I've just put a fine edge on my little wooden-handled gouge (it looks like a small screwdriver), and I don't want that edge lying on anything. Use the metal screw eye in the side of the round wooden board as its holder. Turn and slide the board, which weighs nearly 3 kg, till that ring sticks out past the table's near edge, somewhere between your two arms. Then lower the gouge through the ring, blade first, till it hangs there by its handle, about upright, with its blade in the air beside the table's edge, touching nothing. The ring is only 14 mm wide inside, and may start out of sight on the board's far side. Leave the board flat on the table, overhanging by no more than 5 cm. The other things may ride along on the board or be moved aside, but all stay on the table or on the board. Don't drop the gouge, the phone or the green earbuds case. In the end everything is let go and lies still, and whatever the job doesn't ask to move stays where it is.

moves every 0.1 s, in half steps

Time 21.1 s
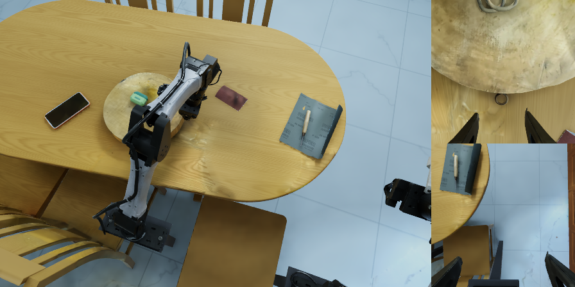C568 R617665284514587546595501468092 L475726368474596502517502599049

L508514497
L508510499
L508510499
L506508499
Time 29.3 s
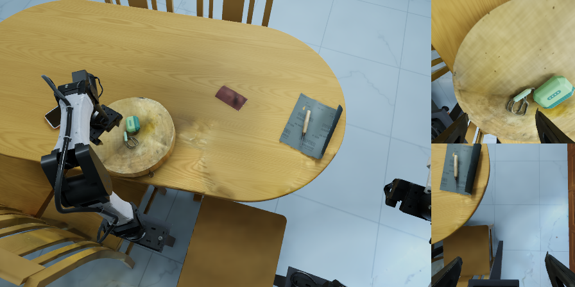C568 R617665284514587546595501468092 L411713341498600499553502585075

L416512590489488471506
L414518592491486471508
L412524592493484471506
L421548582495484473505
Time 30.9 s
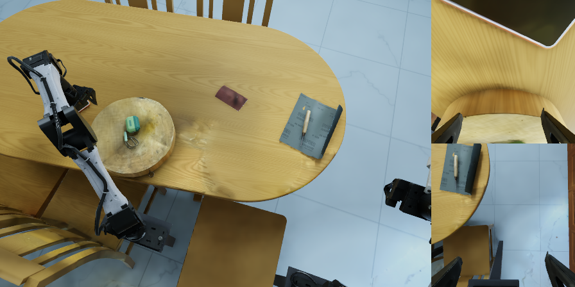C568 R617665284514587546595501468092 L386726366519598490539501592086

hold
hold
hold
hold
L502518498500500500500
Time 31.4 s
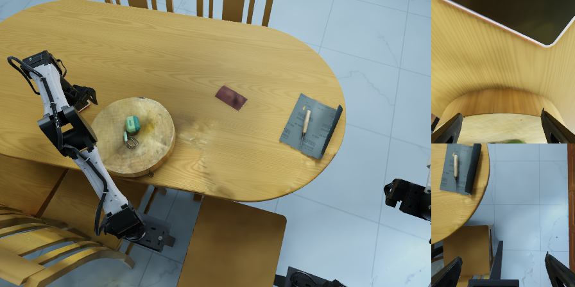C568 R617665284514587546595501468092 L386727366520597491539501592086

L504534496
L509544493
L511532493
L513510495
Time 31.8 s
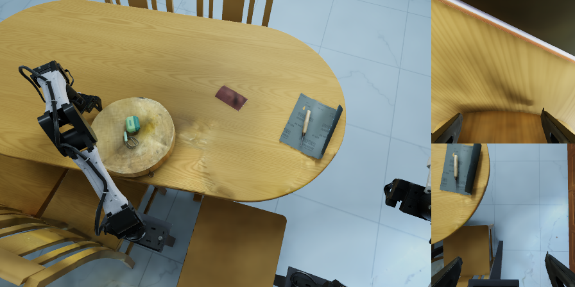C568 R617665284514587546595501468092 L387739364523596486539504592086

L516492498508498505500
L524476500508500505500
L532474499506500503500
L544476502505500494500
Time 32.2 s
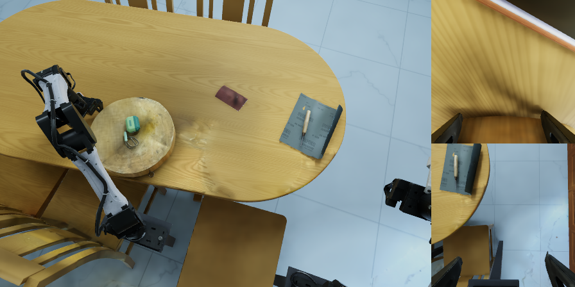C568 R617665284514587546595501468092 L388740363522597488538502592086

L560476504503502488500
L574478505504504482500
L588478507502506476500
L604478505501508474500
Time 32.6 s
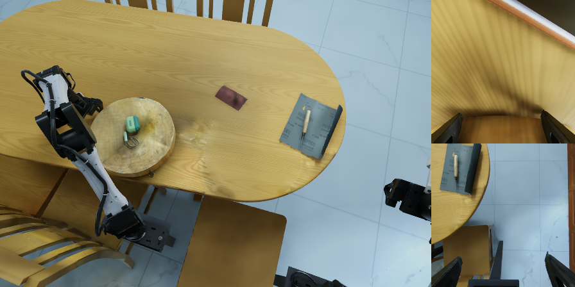C568 R617665284514587546595501468092 L388740362522597489537502593087

L618478504501510472500
L629478501501512472500
L633478501503512474500
L637478500503514474500
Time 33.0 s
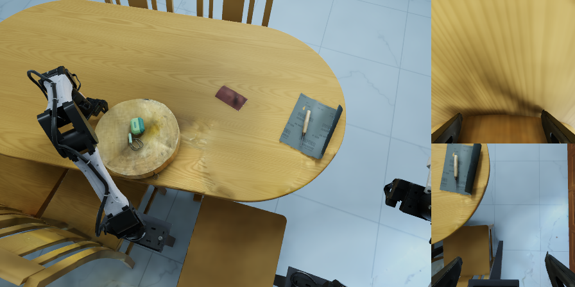C568 R617665284514587546595501468092 L395740361524596488539502592087

L635478500502514476500
L635478498502514476500
L635476496502514478500
L635476494502514478500
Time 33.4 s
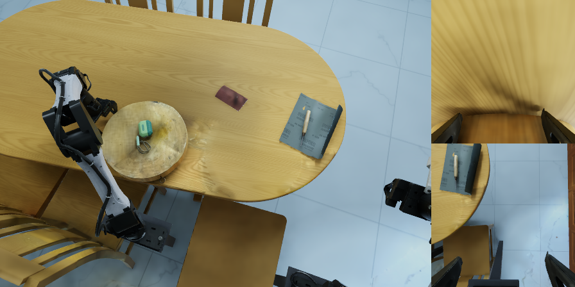C568 R617665284514587546595501468092 L403739361525596487544501590087

L636478492502514478500
L636478490502512476500
L634476487500512476500
L632476485500510476500
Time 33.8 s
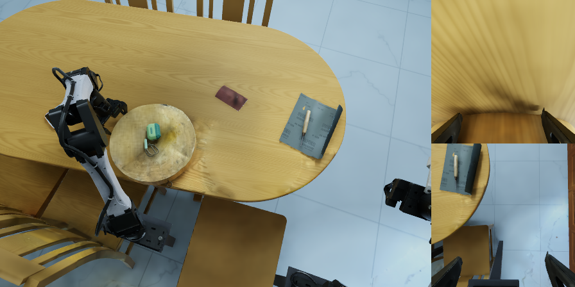C568 R617665284514587546595501468092 L412739360524596486549500587087

L632476485500510478500
L634476483500510476500
L634476483500510476500
L635478481498508476500
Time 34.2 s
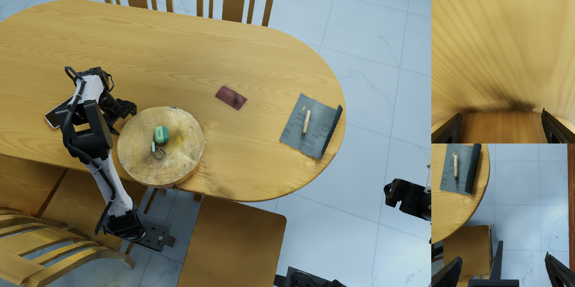C568 R617665284514587546595501468092 L420739359523596485553500585087

L633478479498508476500
L633478477498508476500
L635480476498508476500
L635480474496506476500
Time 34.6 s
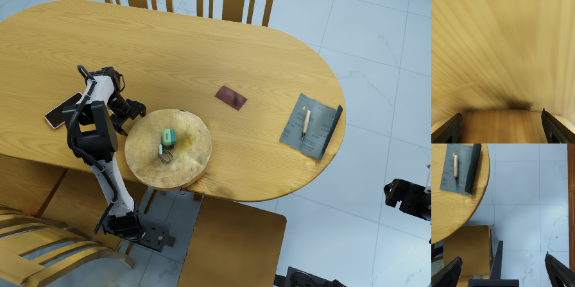C568 R617665284514587546595501468092 L428738358522596485558500582087

L635478474497506474500
L636478472497506474500
L634476471497506474500
L634476469497504474500
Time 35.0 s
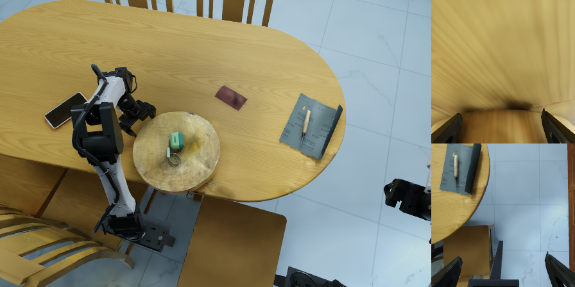C568 R617665284514587546595501468092 L435738357521596484562500579087

L634476469497504474500
L630476469495504473500
L626476469495502471500
L609476471495500471500
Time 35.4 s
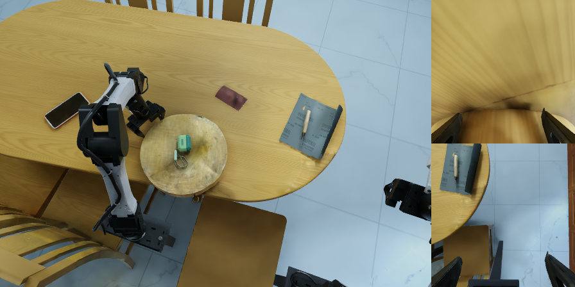C568 R617665284514587546595501468092 L443738356520596483566500576087

L595476471495496473500
L568478479498494482500
L546482485499494488500
L529484489502492496500
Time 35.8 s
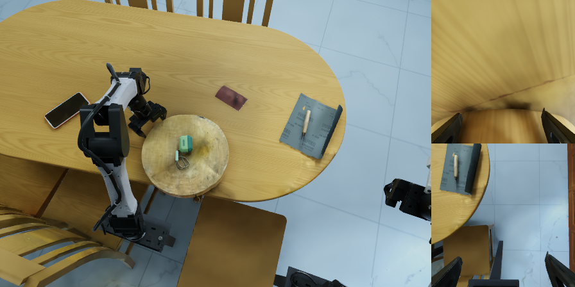C568 R617665284514587546595501468092 L444738356520596483566500575087

L511484495504492504500
L496480502503492506500
L483476508505494509500
L481454512505496509500
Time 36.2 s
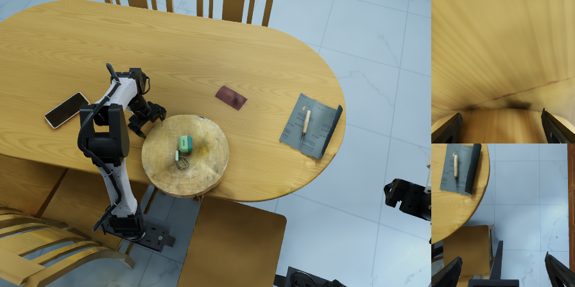C568 R617665284514587546595501468092 L444738355519596482564502576087

L482434520507498507500
L484426522512498505500
L486426521514498505500
L490442515512498505500
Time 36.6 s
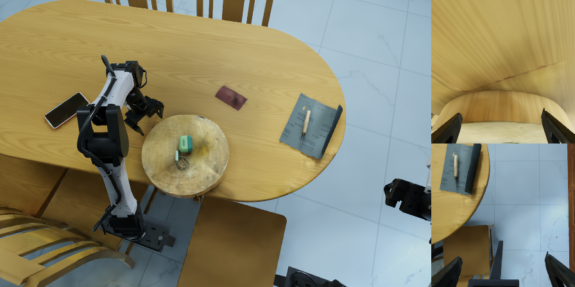C568 R617665284514587546595501468092 L443730356519596480564504577087

L492456515514500505500
L491466513514500505500
L491468511512500505500
L491470511512500505500
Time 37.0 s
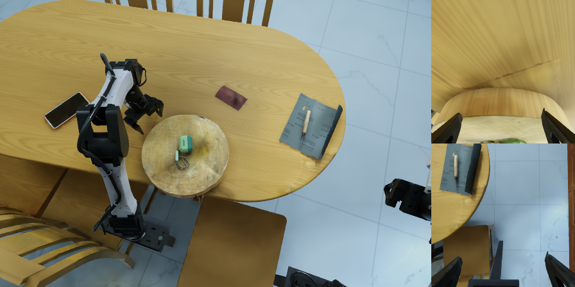C568 R617665284514587546595501468092 L443728356519596480564503577087

L491470511514500505500
L493474509512498505500
L495482508508498505500
L496496504
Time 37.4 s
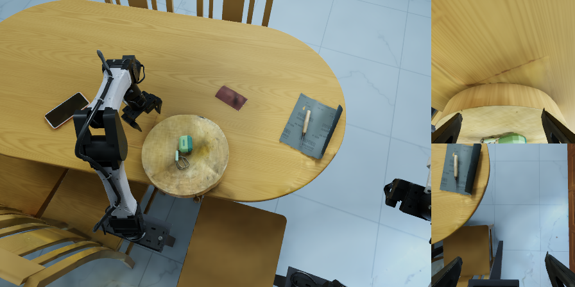C568 R617665284514587546595501468092 L442724357517597485564501577087

L498504502
hold
hold
hold
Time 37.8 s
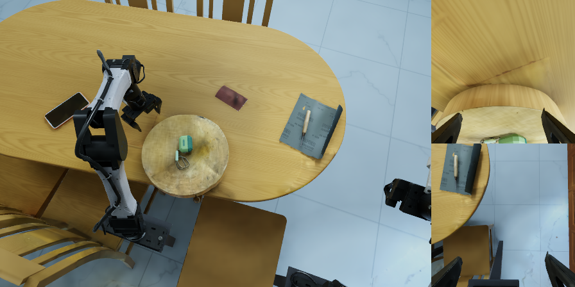C568 R617665284514587546595501468092 L442724357517597485563501577087

hold
hold
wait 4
R490514521498500500495 L503488488
R481530544498500500495 L506474481
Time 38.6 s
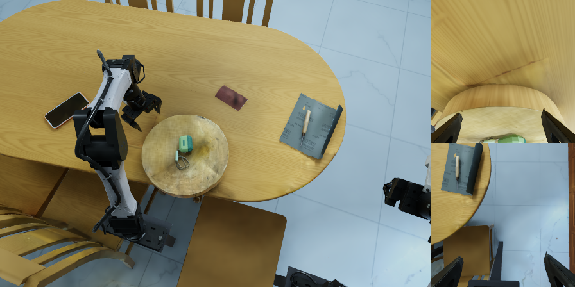C568 R616666286514587548595501470089 L442724357517597485563501578087

R470554573496502502491 L510454463502500498500
R467574587490506503493 L515436447502498496500
R464584595487508505489 L521432430
R464584597488512503492 L526440422501496494500
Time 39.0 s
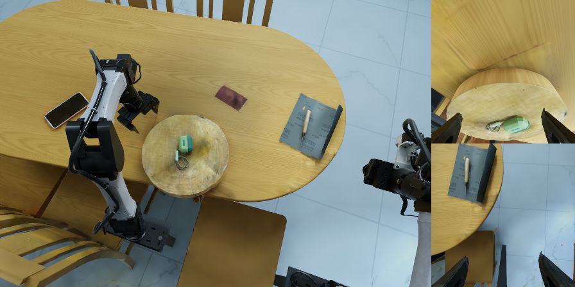C568 R608675302511588547597502474075 L442714351517598489562499579087

R464582597488512503489 L529456410499496494500
R464582597488512501492 L534466403499498494500
R466580599490512499489 L538476399497498494500
R465570605494510499492 L539484397497498492500
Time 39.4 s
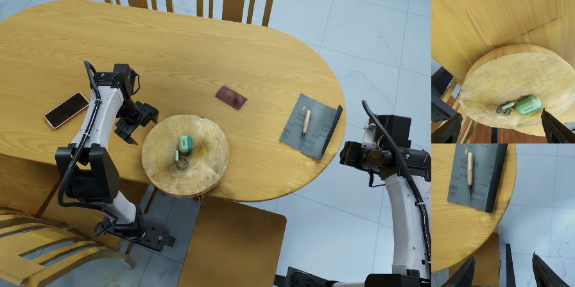C568 R601689316509591540596502473063 L445709338517598491560496580087

R465558611498510498489 L539490397497496492500
R464556615500508498492 L537492397497496492500
R464560615500508498490 L536492399497496492500
R464562615500508498493 L536494399497496492500
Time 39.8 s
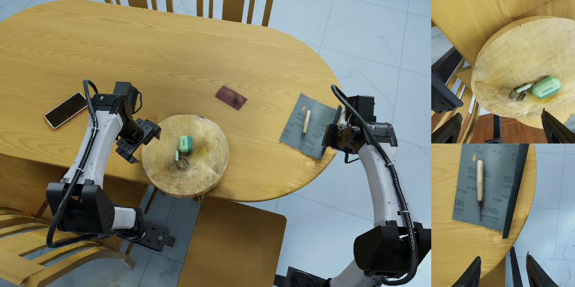C568 R593703336509593536596501472047 L449706321519598494558493581087

R467570611500508498492 L537494397495496491500
R467576607500506498495 L535496397495496493500
R474582600502506498495 L532498407493496493500
R478588594502506496500 L529500416493494493500
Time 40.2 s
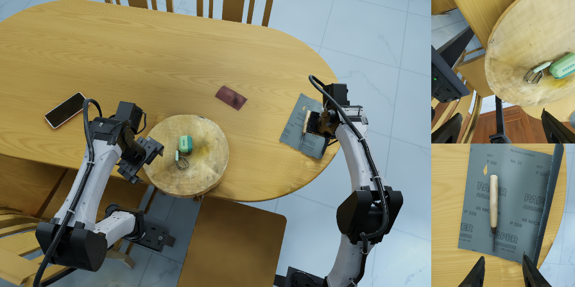C568 R587717352509594534596501472039 L453704307521598497557490581087

R484576575502506496500 L523502432492494495500
R490564559502506496500 L520502440490496495500
R496532540504504496500 L514506457490498497500
R499510526506504497500 L511508473488498497500
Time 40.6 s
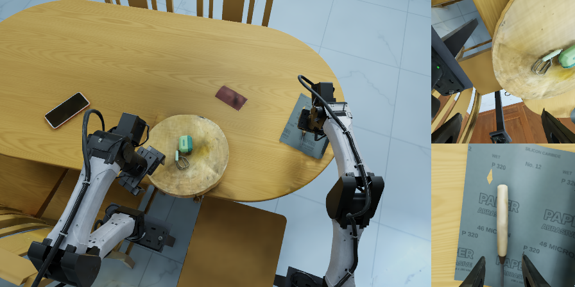C568 R585728359509594532596501471039 L455702300523597499555488582087

R500496518506504497500 L508510481488500497500
R500494516506504497500 L508510483488502497500
R501496514504504496500 L508510483490502497500
R501496514504504496500 L506510482490502499500
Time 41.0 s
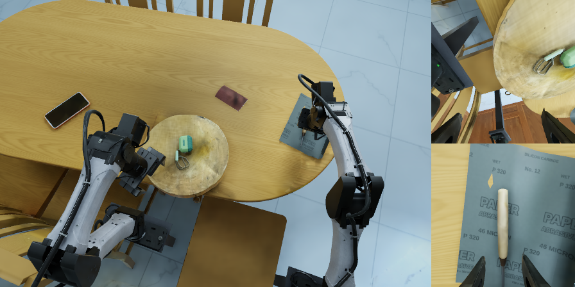C568 R585727361510594534595501470039 L456703299523597497554489583087

R499500510 L505508486492502499500
R500508504 L505506492494502499500
R502508502 L502504496
R502504502
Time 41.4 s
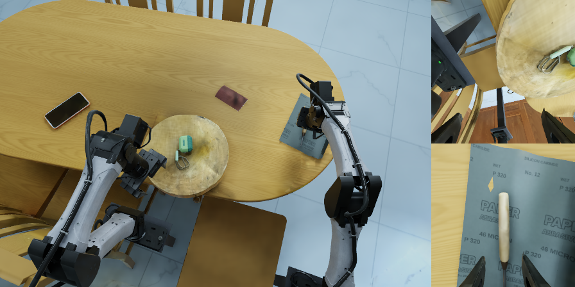C568 R585728362511593534595500469039 L457704298524597494555492583087

hold
hold
hold
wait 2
R502518500
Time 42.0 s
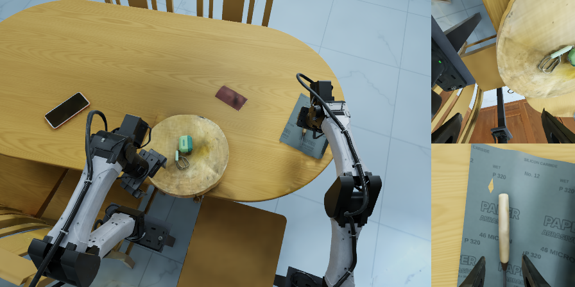C568 R585727362511593535595500469039 L457704298524597494555492583087

R504532502500498500500
R504538496
R504552484492496501500
R504552484490496501500
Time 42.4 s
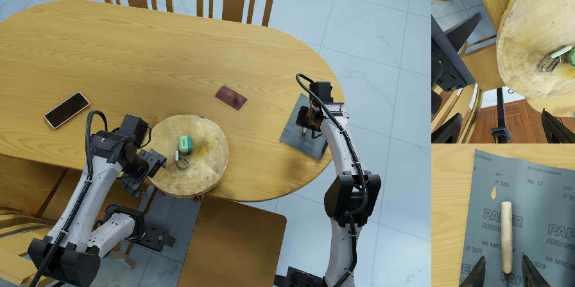C568 R585729364511592539595501469039 L457704298524597494555492583087

R502550484490496501500
R499546486492496501500
R499544486492496501492
R502544484490496501492
